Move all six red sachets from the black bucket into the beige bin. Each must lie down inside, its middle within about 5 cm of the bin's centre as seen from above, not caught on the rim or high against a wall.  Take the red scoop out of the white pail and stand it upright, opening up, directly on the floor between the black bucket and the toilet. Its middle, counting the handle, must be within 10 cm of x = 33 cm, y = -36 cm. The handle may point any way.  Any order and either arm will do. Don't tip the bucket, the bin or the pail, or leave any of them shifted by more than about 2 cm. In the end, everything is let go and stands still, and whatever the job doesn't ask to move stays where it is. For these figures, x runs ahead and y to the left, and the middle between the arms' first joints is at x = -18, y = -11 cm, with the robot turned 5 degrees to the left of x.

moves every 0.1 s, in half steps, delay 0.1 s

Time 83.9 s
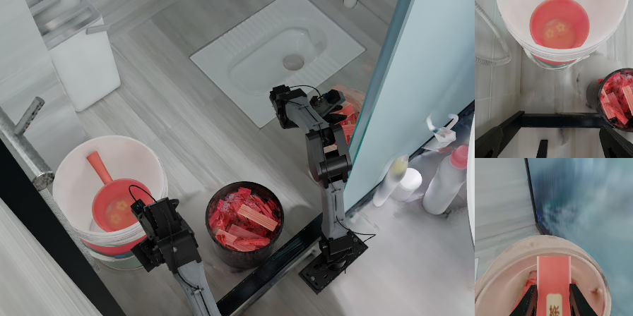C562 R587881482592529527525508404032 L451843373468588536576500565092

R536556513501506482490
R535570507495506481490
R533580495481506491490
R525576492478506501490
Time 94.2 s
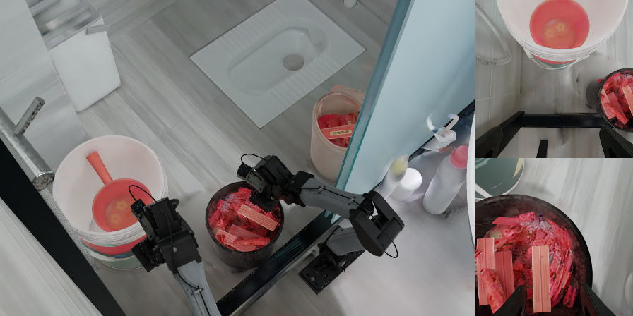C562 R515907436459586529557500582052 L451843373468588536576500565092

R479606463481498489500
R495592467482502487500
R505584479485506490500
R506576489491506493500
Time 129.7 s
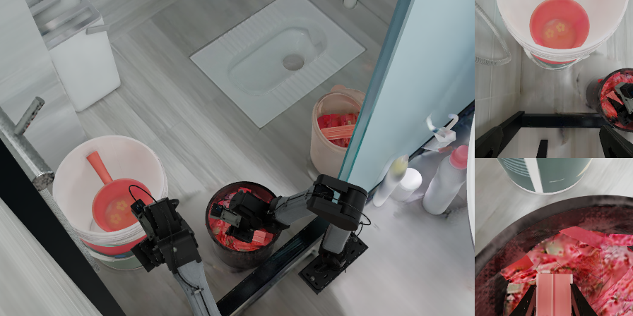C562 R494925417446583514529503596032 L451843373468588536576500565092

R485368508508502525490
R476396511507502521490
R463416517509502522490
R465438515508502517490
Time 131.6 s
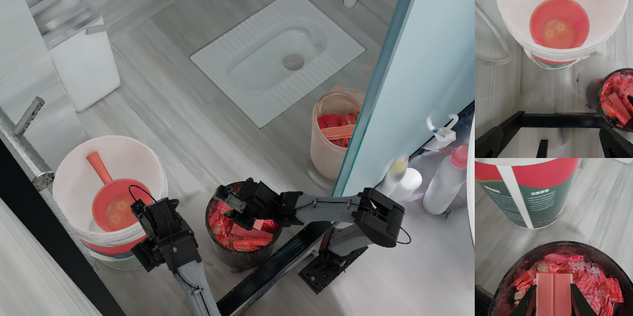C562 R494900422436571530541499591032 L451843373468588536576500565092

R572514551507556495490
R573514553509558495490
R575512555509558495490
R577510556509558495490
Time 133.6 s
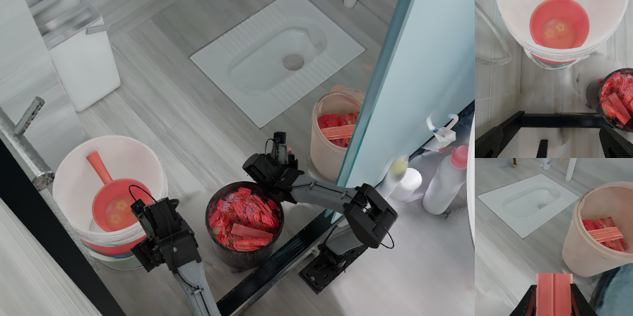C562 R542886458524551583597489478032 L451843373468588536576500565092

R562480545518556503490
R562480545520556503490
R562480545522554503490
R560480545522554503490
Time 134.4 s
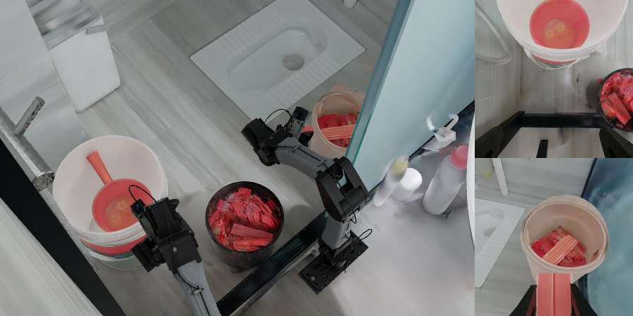C562 R559879469566543562571492430032 L451843373468588536576500565092

R531492527533554507490
R540492534536550505490
R550492546536546501490
R568496548529536496490
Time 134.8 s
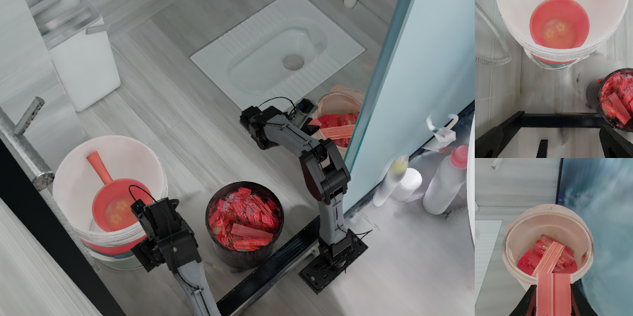C562 R564877472580539545550497413032 L451843373468588536576500565092

R576500549523526491490
R580500546514520486490
R556500530502512484490
R559504527497512479490
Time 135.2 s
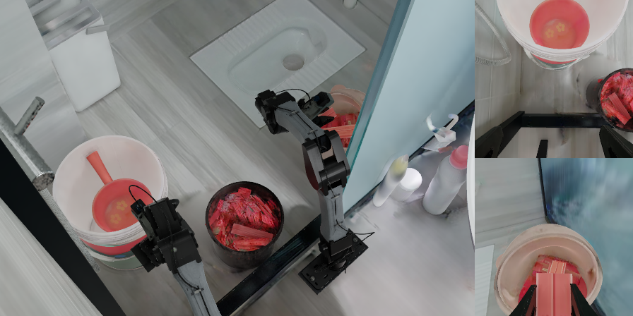C562 R576876479587534536534510407032 L451843373468588536576500565092

R566510530497514477490
R582512536497518475490
R563512525495514479490
R553526522493510479490
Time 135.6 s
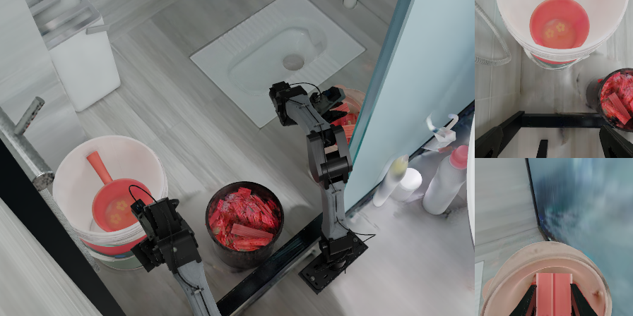C562 R586876483592528528526511404032 L451843373468588536576500565092

R551544524495510479490
R546546517491510478490
R537560507486508488490
R521560507490506497490
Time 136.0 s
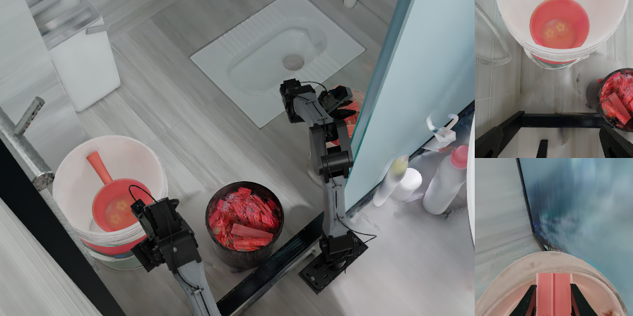C562 R593881487595523523521511403032 L451843373468588536576500565092

R514560504490504503490
R512564500487504504490
R512560500487506508490
R512556498486506510490
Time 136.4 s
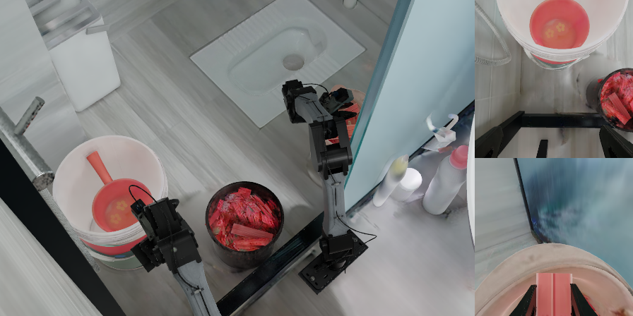C562 R594887488595525521519512402032 L451843373468588536576500565092

R512552502488506512490
R510546501490506513490
R508542501490506511490
R508544499490504511490
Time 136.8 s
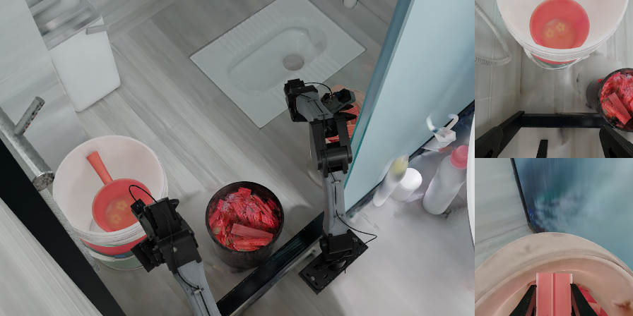C562 R595892489593532518515511402032 L451843373468588536576500565092

R508546497490504511490
R508540497489504506490
R508534497489504505490
R508530497490502501490
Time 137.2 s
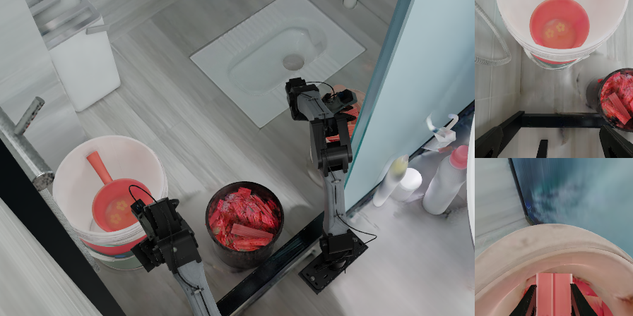C562 R594894489591537517513511402032 L451843373468588536576500565092

R509526495492502499490
R509524493492502499490
R509524493490502499490
R507520495492502499490
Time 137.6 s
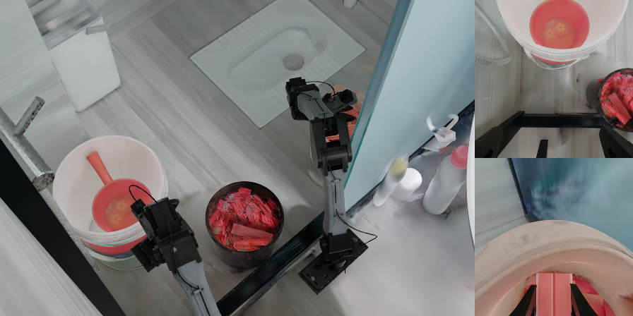C562 R595896489591538516513511401032 L451843373468588536576500565092

R505514497
R503506496
hold
hold
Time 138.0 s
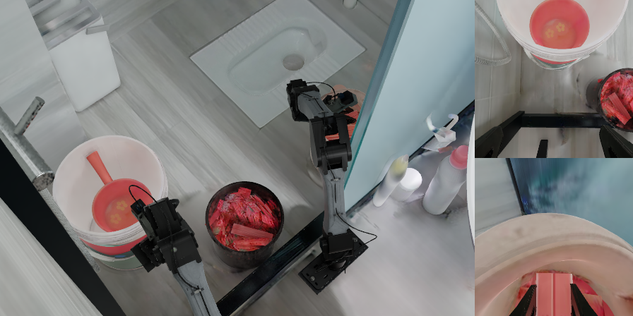C562 R595898489591538514512508401032 L451843373468588536576500565092

R500484498504500501514
R500466498508500501511
R486454486510494503507
R471442474512490504500
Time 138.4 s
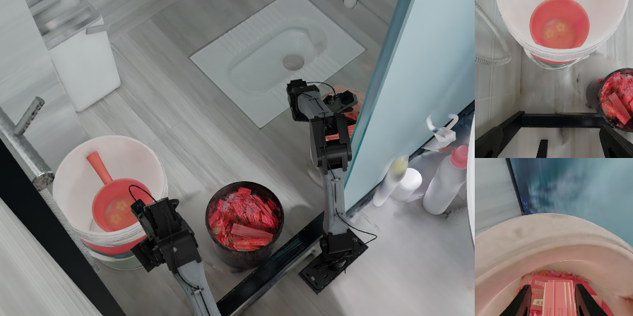C562 R595898489591538514512508401043 L451843373468588536576500565092

R449436458509484507500
R427442457506478511500
R436462467505480511500
R434478466498480514500
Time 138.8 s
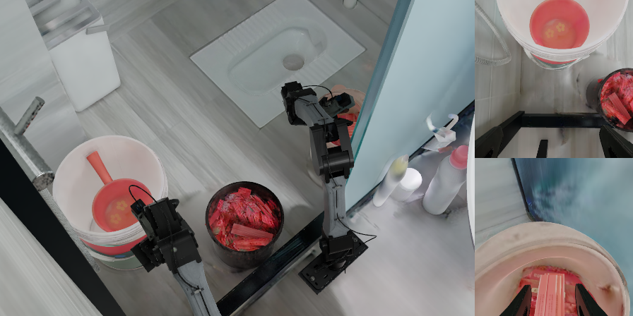C562 R589890484589540522518512402043 L451843373468588536576500565092

R432490464492478515500
R425494463490476517500
R443490472494480513500
R453490475494484511500
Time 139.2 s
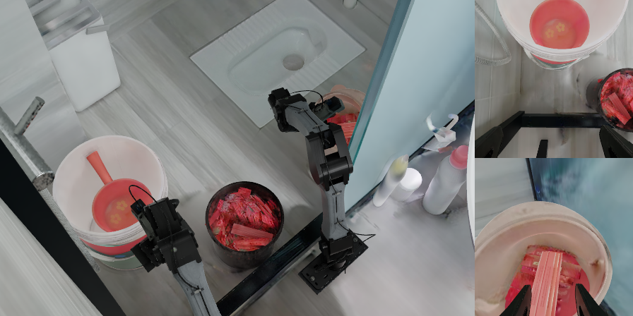C562 R580890480584547529528509404043 L451843373468588536576500565092

R459492476495486509500
R457492476495484509500
R461490476495486507500
R467488479497488508500
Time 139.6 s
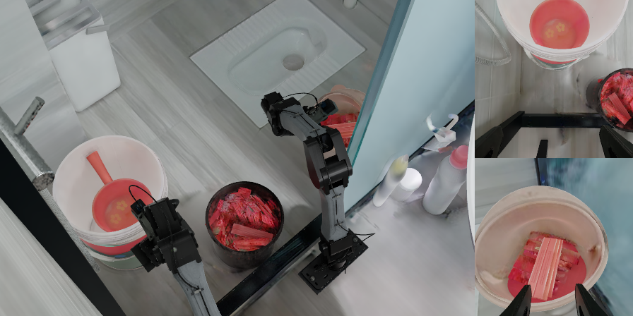C562 R574891477580551532533507406043 L451843373468588536576500565092

R470488482497490506500
R472488482497490506500
R474488482499490506500
R474488482499490506500
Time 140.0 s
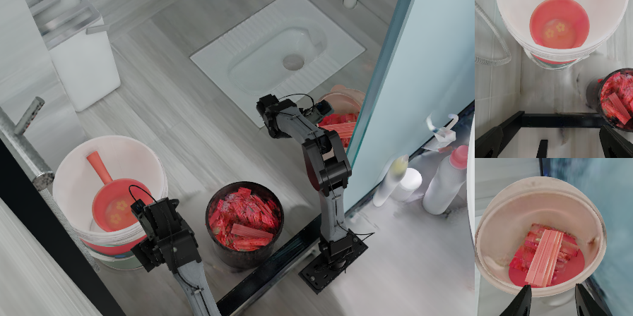C562 R571891476577554533536505407043 L451843373468588536576500565092

R478486483499490506500
R484488486499492504500
R488488488501494504500
R490488488502494502500
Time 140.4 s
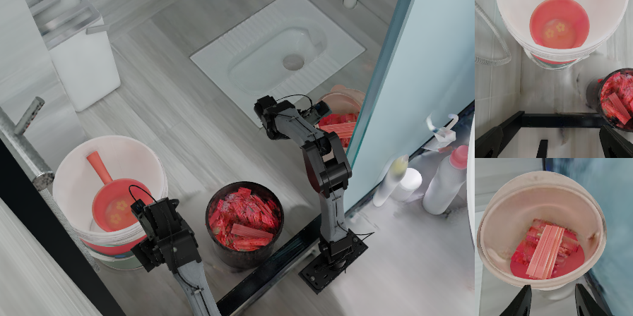C562 R569891475576556534538505408043 L451843373468588536576500565092

R489486490
R489486490
R491488495
R497494495
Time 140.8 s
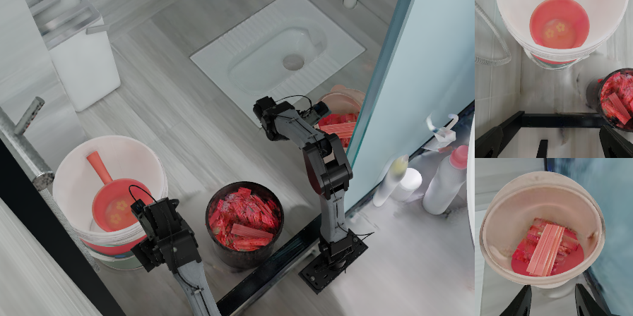C562 R568890474575556536540506408043 L451843373468588536576500565092

hold
hold
hold
hold
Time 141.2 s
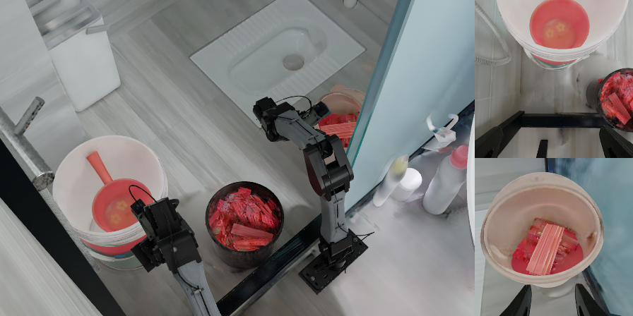C562 R568889474575556536540505409043 L451843373468588536576500565092

R488504488496484499509
R475508474492470499509
R467506465488456498505
R465506463484452496500
R467510461481450493500
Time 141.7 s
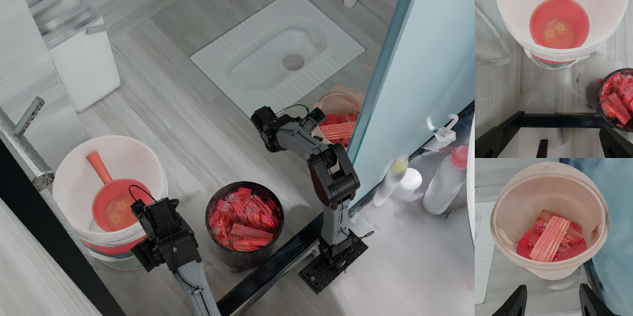C562 R564891470567557548554507416051 L451843373468588536576500565092

R465516463479450491500
R465518463477448491500
R463518462479448491500
R463518462479448491500
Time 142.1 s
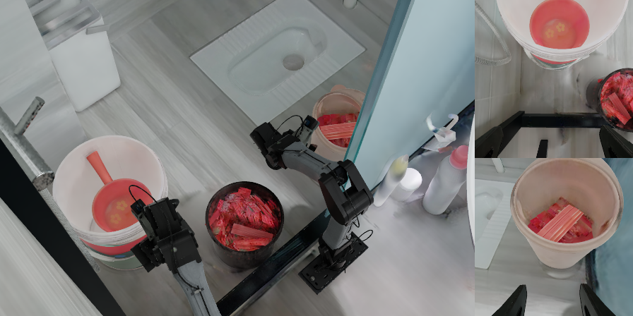C562 R559892464553560560574501433052 L451843373468588536576500565092

R461518462481448491500
R461520464481448491500
R459520464481448493500
R459520464481448493500
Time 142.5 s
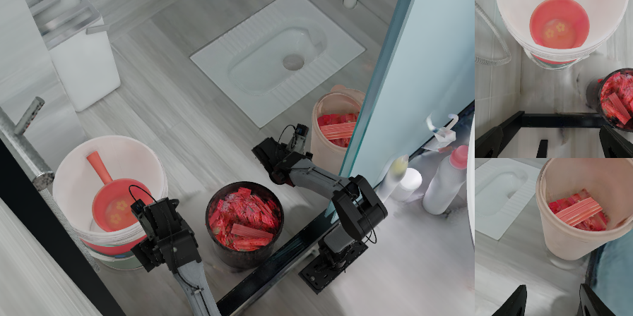C562 R554893459537563568590496456052 L451843373468588536576500565092

R457520461483446493500
R455522461483446493500
R455522461483446493500
R455522461483446493500
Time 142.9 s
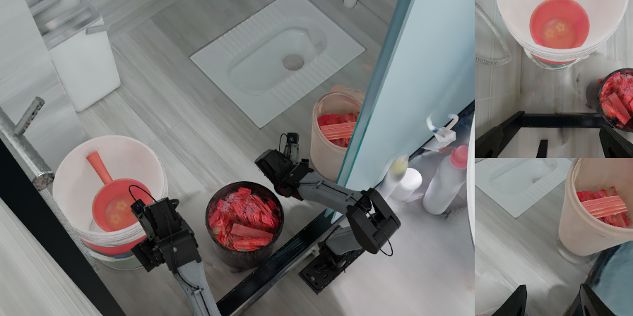C562 R548895453519568571598492482052 L451843373468588536576500565092

R453522461482446495500
R453520459482446495500
R451522459482446497500
R452522457484444498500
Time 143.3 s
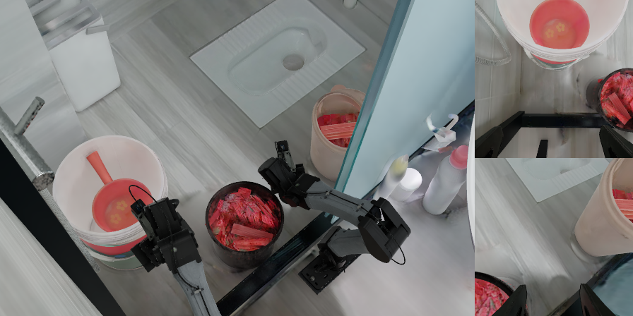C562 R541897448501572569599489509052 L451843373468588536576500565092

R450522456484444498500
R450522454484444498500
R448520454484444498500
R448520452484444498500
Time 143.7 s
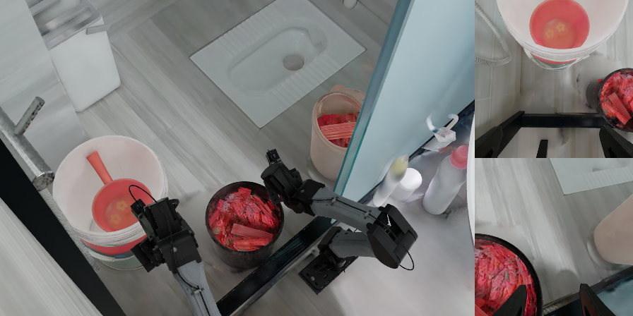C562 R535900443484577562593490536052 L451843373468588536576500565092

R448520452484444498500
R451520450482444497500
R451520450482442497500
R455518451482442499500
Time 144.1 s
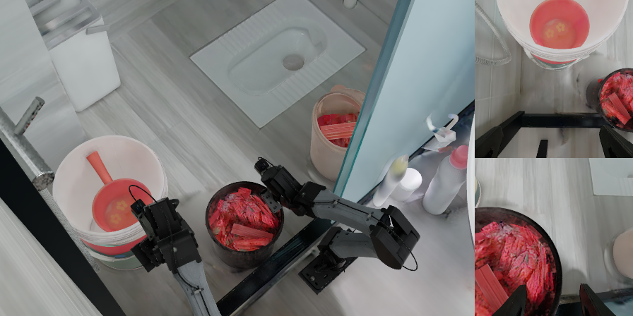C562 R527902437470581551580492560052 L451843373468588536576500565092

R456518451482442499500
R464518458482442499500
R469518465482442497500
R472514470482442497500
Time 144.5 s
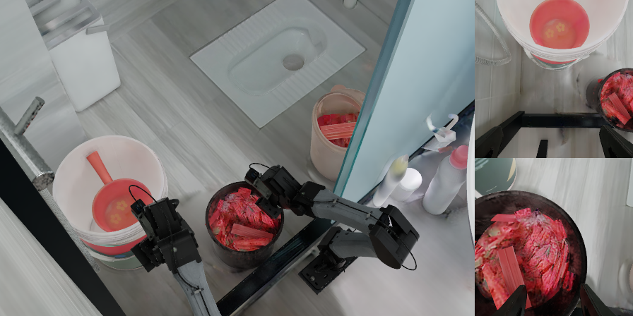C562 R521904431459584535560496580052 L451843373468588536576500565092

R470508471482442499500
R453508465487454504500
R435512458491466507500
R437514461493480507500
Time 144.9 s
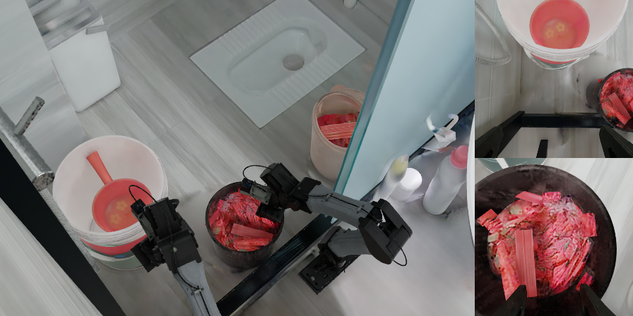C562 R517909426456588518539500592052 L451843373468588536576500565092

R451540463492492501500
R460562470490500497500
R472584470489506490500
R489568480490508488500
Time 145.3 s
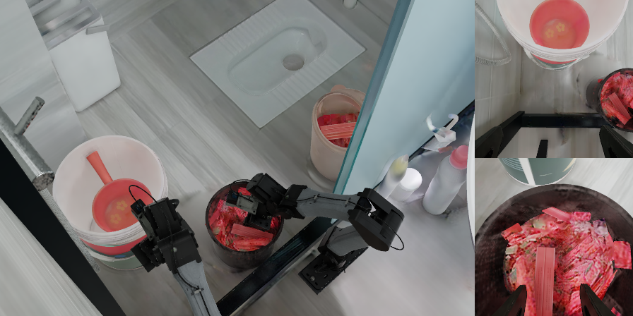C562 R507914420452587513528501596052 L451843373468588536576500565092

R495562491491510493500
R492556501494510497500
R495560495493508495500
R501546494493506493500
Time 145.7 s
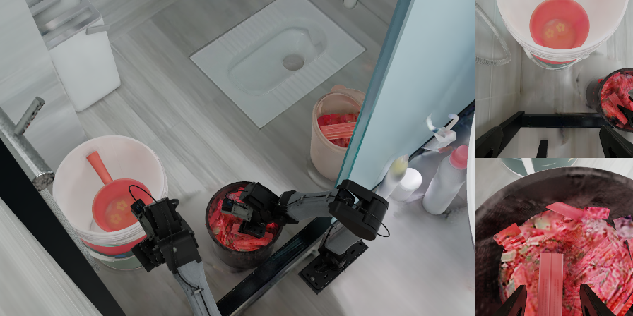C562 R504923418454588513530502595052 L451843373468588536576500565092

R501538496495506495500
R498536500494506497500
R502538498495506495500
R505536497495504495500
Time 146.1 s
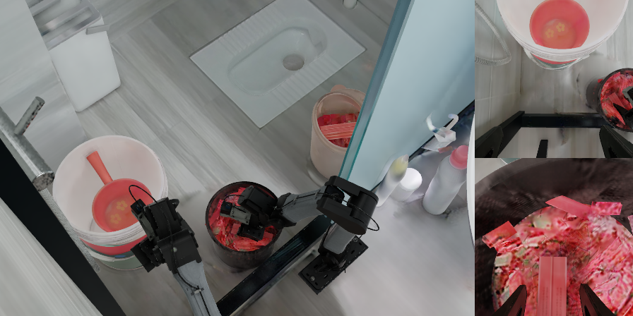C562 R504928418454588513531502595052 L451843373468588536576500565092

R502532498494504497500
R500530498494504497500
R503532496495504495500
R503530496495504495500
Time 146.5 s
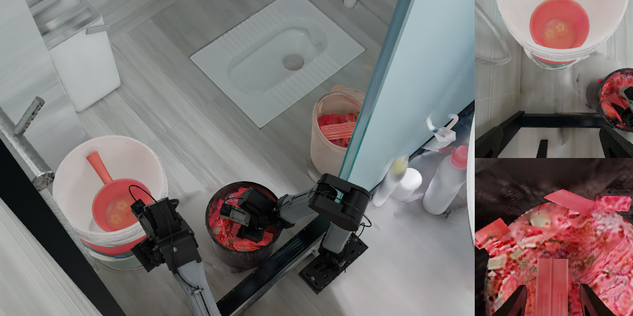C562 R504932418455588513531502595052 L451843373468588536576500565092

R503524496494504497500
R503518496494504497500
R503514496494504497500
R503514496494504497500
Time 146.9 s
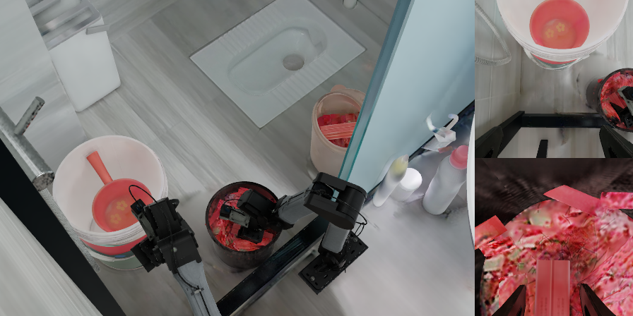C562 R503933418455588513531502595052 L451843373468588536576500565092

R503514496494504497500
R503514496494504497500
R502508498496504497500
R500506498
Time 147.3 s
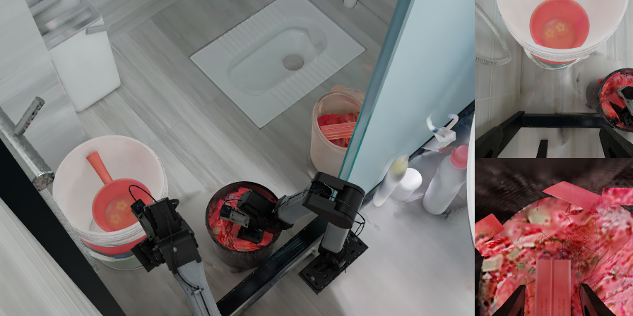C562 R504934418456589512532503595052 L451843373468588536576500565092

R500506498
R500506498
R502506498
R502506498
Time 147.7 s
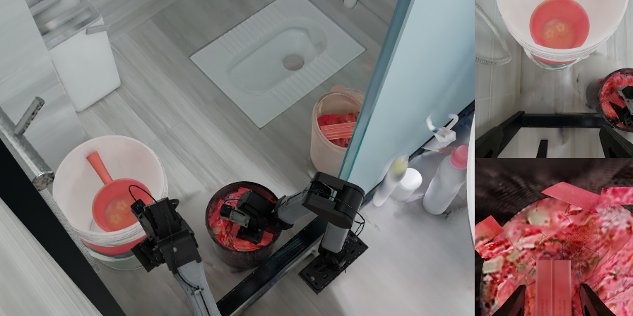C562 R504934418455589512533504594052 L451843373468588536576500565092

R502504498
R502504498
R502504498
R502504498
R502504500
R502504498498498498470
R502504498498498498470
R504504501501500496486
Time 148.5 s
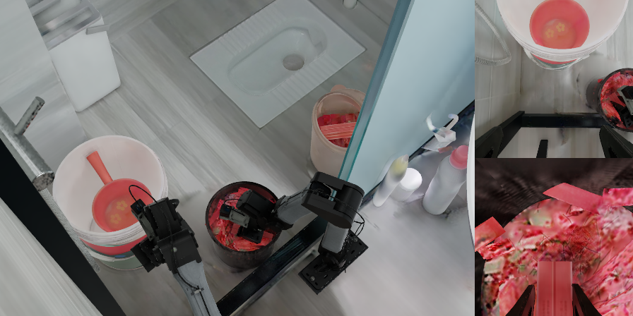C562 R503934418455589512533504594034 L451843373468588536576500565092

R504504501500500498491
R504504501500500498491
R504504501500500498491
R504504501
R506504501
R504492501502500502490
R502478502505498507490
R504450501510500518490
R504422501516500531490
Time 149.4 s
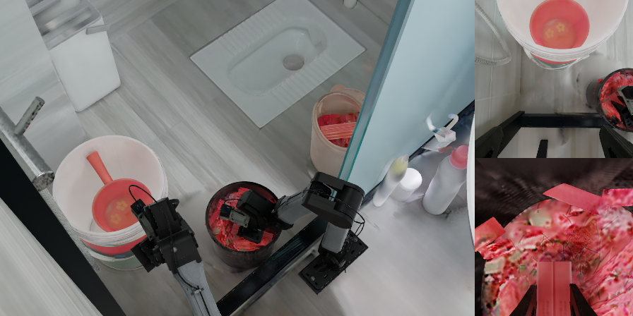C562 R503933418454588513533504594032 L451843373468588536576500565092

R504402501517500535490
R504396501517500533490
R502386500514500528490
R500380502513500524490
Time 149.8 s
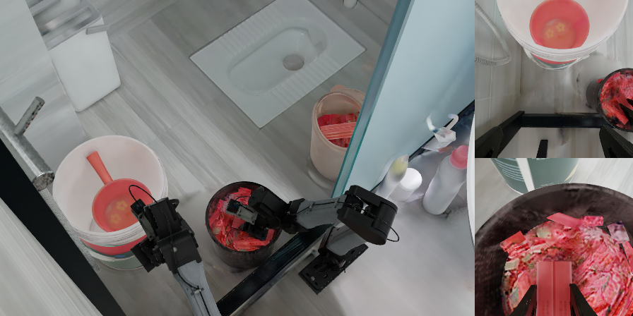C562 R504918418441578519533501595032 L451843373468588536576500565092

R495412503508498517490
R489444505506498513490
R485460506505498511490
R485462506505498511490
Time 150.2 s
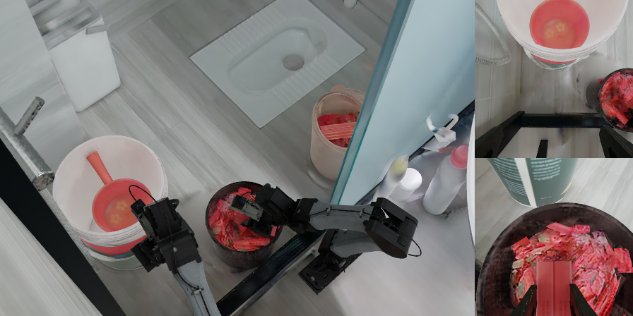C562 R505910418438575522533500594032 L451843373468588536576500565092

R483462508505498511490
R481460507506498513490
R485468506505498511490
R492480503503498507490
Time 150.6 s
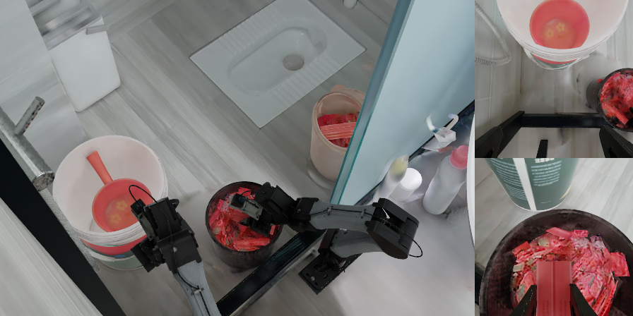C562 R504907418436573523533500594032 L451843373468588536576500565092

R496490501
R498494502
hold
hold
